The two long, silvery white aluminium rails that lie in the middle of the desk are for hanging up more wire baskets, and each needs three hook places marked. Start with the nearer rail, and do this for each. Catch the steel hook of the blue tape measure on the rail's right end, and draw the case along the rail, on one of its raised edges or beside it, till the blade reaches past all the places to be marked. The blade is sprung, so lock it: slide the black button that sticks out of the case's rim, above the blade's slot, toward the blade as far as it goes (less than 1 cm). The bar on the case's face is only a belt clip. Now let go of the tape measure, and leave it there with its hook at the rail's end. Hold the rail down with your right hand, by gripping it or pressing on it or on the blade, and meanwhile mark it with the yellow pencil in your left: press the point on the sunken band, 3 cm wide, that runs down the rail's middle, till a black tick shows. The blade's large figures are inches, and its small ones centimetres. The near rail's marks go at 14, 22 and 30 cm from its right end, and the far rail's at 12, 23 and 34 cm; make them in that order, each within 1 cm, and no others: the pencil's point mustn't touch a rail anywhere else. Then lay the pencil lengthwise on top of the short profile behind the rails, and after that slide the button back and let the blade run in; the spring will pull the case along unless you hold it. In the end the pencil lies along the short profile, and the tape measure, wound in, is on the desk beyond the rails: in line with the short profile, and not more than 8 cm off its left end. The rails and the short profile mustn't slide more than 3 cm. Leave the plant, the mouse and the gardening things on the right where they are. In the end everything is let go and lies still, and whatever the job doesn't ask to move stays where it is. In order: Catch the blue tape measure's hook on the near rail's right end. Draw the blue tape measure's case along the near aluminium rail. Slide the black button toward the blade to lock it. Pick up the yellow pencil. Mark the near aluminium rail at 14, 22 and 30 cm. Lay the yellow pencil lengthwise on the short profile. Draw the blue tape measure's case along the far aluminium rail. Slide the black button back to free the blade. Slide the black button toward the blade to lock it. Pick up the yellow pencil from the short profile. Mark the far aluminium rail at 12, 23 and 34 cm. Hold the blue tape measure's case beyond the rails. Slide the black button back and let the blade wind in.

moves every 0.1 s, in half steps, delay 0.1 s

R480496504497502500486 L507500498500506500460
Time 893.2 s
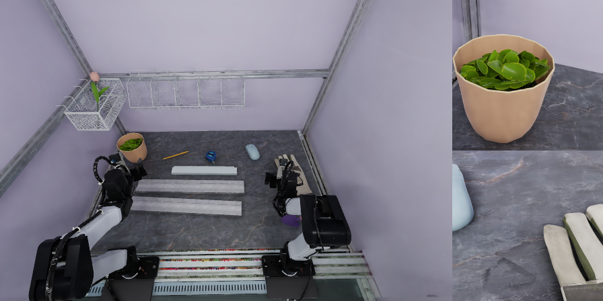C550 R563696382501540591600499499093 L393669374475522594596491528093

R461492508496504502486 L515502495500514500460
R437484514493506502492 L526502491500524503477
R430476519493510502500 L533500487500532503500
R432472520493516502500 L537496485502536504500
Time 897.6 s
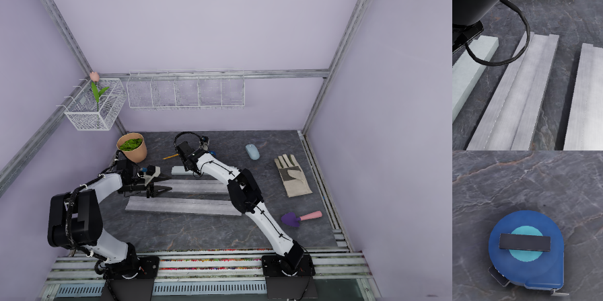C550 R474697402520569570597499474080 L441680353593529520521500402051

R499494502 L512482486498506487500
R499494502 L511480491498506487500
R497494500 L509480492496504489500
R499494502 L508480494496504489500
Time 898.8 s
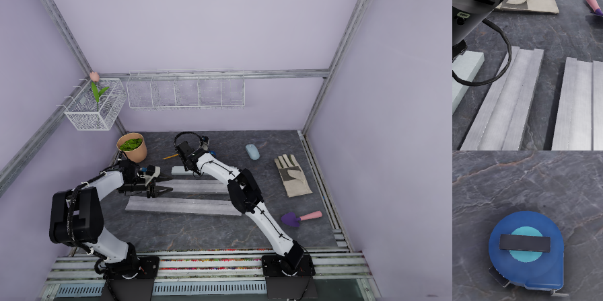C550 R474697402519568570597499474080 L443678351596524516517498402051

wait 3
R502508507
R504518517
R509538535
R510554549
R515568553
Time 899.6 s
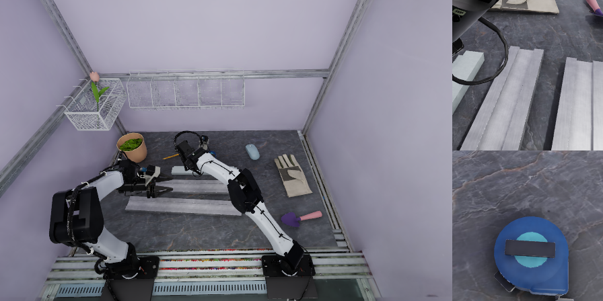C550 R474697405518567572597501474080 L443678351596524516517498402051

R516572549
R509560538
R501544533
R499536528
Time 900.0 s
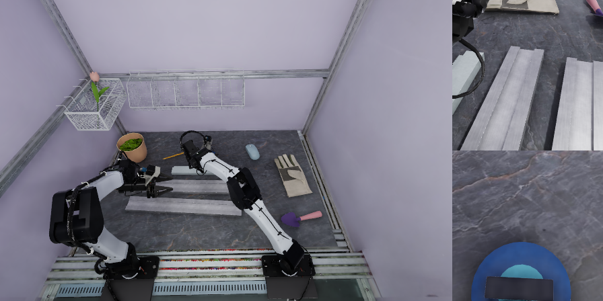C550 R477704411521568570596499473080 L443678351596524516517498402051

R499534523
R503536518
R504538517
R507538519
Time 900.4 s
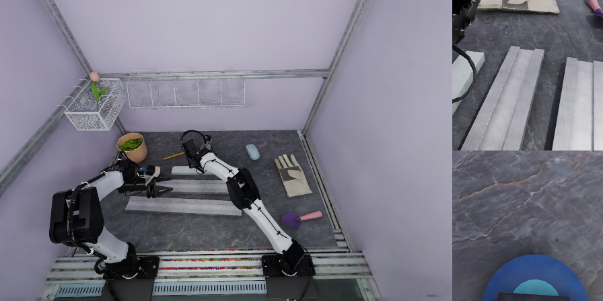C550 R476706413519568571597500474080 L443678351596524516517498402051

R507538519
R507536517
R505534512
R503530508
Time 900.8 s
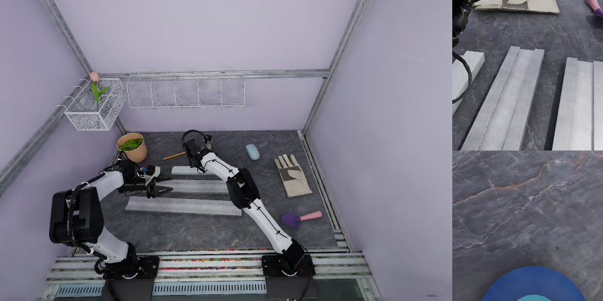C550 R477708416519568571596500474080 L443678351596524516517498402051

R502526507
R502526507
R502526507497498500495
R503526505497498500495
R505524504497500500490
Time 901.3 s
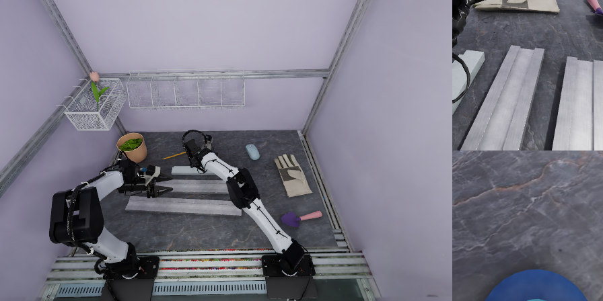C550 R477709416518568571597501474075 L443678351596525516517498402051

R504520501498500499490
R504516498497500497490
R500512497498500499490
R500508497498500499490
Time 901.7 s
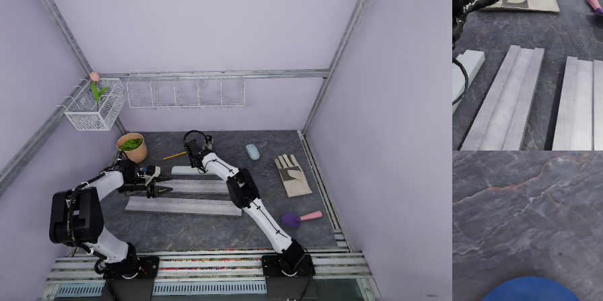C550 R478710417519568571597501474062 L443678351596525516517498402051

R500504497498500499490
R500502497498500499490
R501502498498500499495
R501502498498500499495
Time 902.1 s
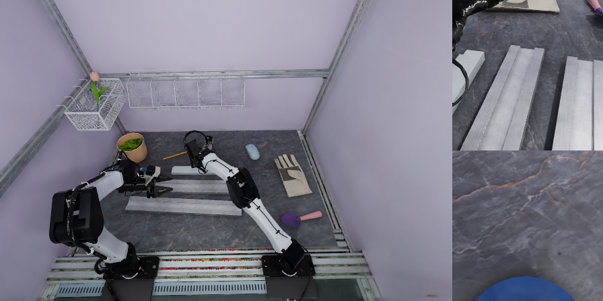C550 R478711417519568571597500474058 L443678351596525516517498402051

R501502498498500499495
R501502498498500499505
hold
hold
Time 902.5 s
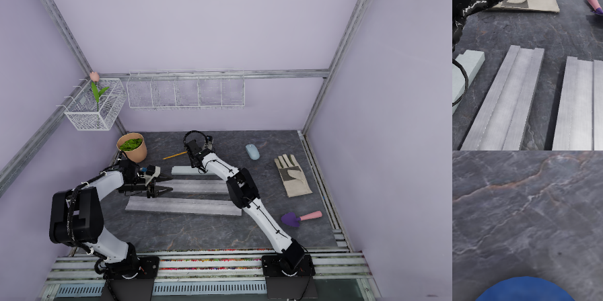C550 R478711417519568571597500474058 L443678351596525516517498402051

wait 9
R500484500502500501500 L513498498506506500500
R497466500505500504500 L527494494508510499500
R499438492506496511500 L549490490517518499500
R502410483507492517500 L564488487525524498500
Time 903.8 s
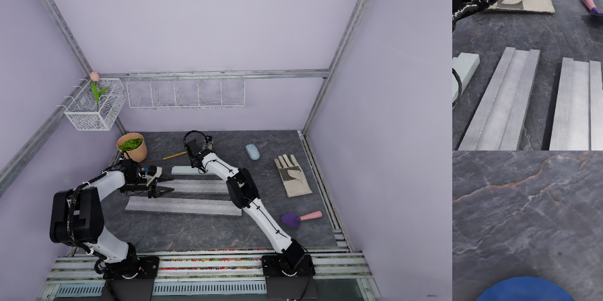C550 R478711417519568571597501474058 L447678350596525512512500401051

R502394480506490521500 L562486488525524498500
R500386473506484529500 L567490484527526497500
R498378466508480536500 L573494484530528497500
R496382478511484536500 L559496491525522496500
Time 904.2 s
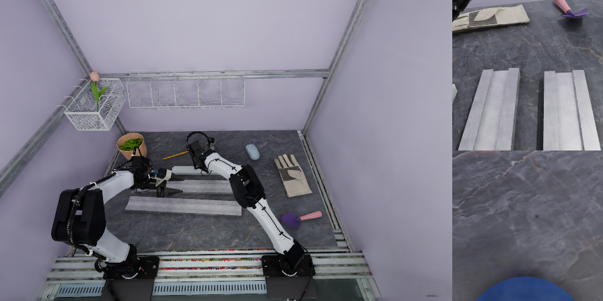C550 R482709407512576564598500481058 L458676347597524500496514401051

R492376479512482540500 L559502491525522496500
R490384472511478545500 L562510493525522496500
R495400463507476541500 L559516493521522497500
R496398459505474542500 L566526492523524499500
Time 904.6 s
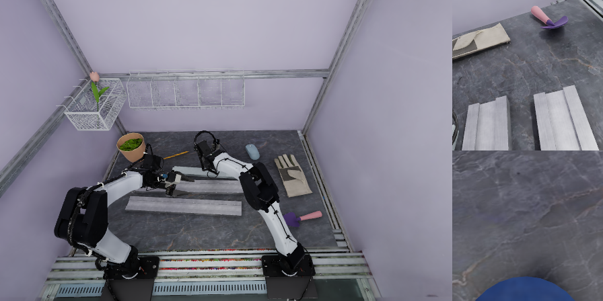C550 R486704397499581558599510488058 L469676344597522489483527405051

R492394458507472546500 L569530497528526498500
R491400462508474542500 L561526500528522498500
R492402458507472543500 L564530500531524498500
R490404454506470548500 L565536499532524497500
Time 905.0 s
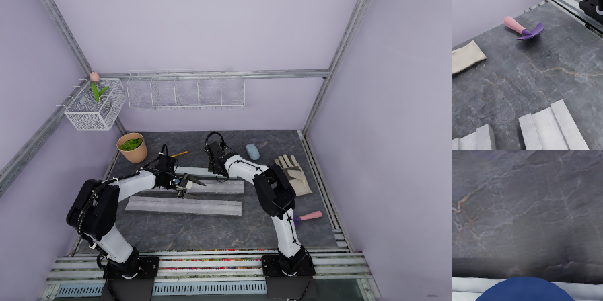C550 R489700389484585551598521496058 L478680342595523479472534410051

R492414458505472542500 L559534499530522497500
R493414454505472542500 L545530500523516499500
R492416448504468544500 L530524505520510499500
R493422451505472539500 L520518507515506498500
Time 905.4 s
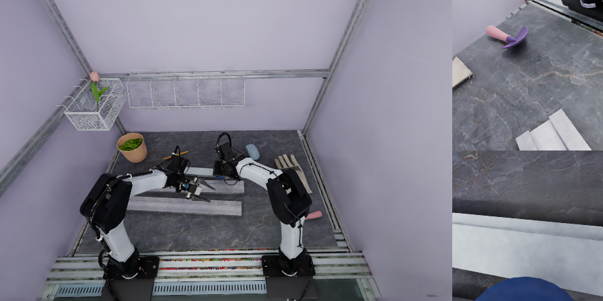C550 R493697377465585539593536504058 L487684341592525471462546420051

R497424446504470541500 L513516506511504499500
R496426441503466542500 L508514507506502500500
R495434445502470540500 L505512507
R498436439504468541500 L503512505
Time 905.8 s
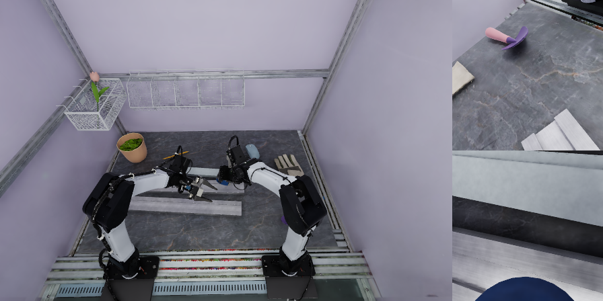C550 R497695368452583529588547509058 L488684341592526470461549422051

R499438432501466544500 L503514505
R499442438502468540500 L502512504
R500442436501466541500 L503506503
R498444429501464541500
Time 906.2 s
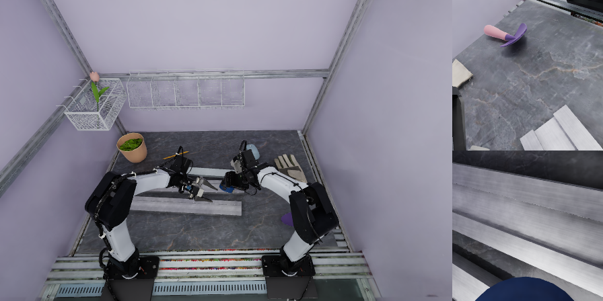C550 R500694358438577515578560514058 L488686341592526470461549422051

R500450431501466538500
R500452433502468537500
R498452442504472535500
R497454446505474534500
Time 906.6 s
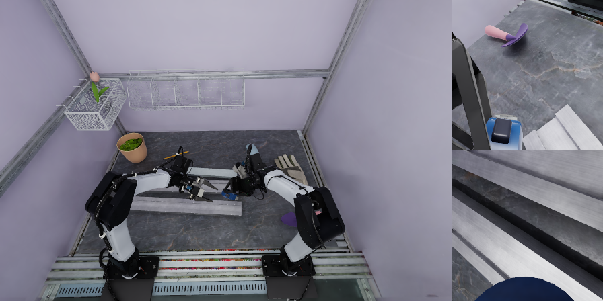C550 R503693349430571503570569517058 L489686341592526470461550423051

R496456454508476531500
R495456461507480528500
R494456471509484526500
R494458473509486524500
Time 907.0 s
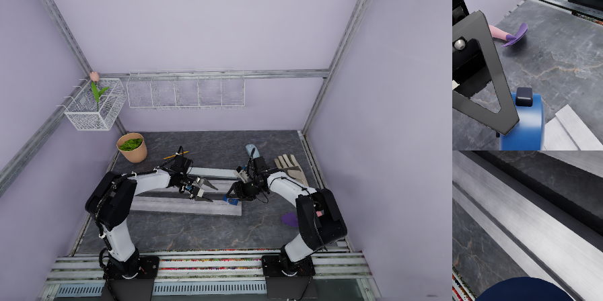C550 R505693343425565495564575519058 L489686341592526470461550423051

R494458476510486522500
R494460473510486522500
R496462475509488524500
R496462475509488524500
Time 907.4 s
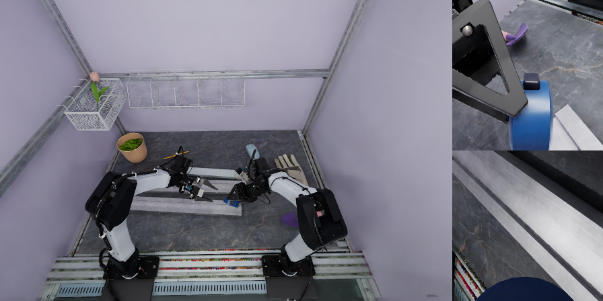C550 R505692340422562490560578521058 L489686341592526470461550423051

R493462481508492521500
R491462486510492519500
R489462491511494518500
R490462494512496516500
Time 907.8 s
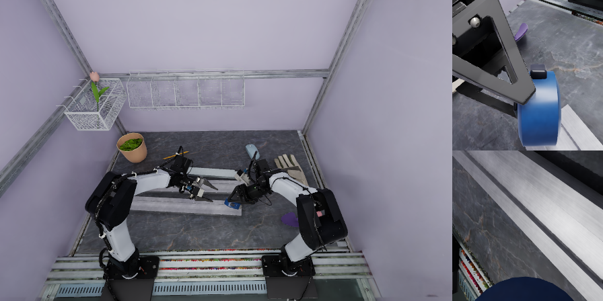C550 R506692338421561488558579521058 L489686341592526470461550423051

R491464495512496516500
R491464495512496516500
R490468496511496515500
R493478499506498511500
